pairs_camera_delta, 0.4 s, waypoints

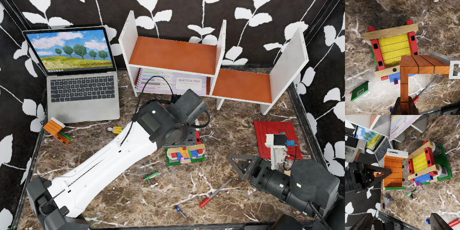R 171 123 561, -63 -31 71, 60 40 70, 72. L 30 68 648, 22 20 96, 98 -6 -21, 7. Camera 818, 1 -49 -87

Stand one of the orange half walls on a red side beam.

R: position x=+0 y=+0 z=+0 grip=+1 | L: position x=-32 y=-18 z=+74 rotation rx=-3.7 ry=-16.6 rz=-4.4 grip=-7
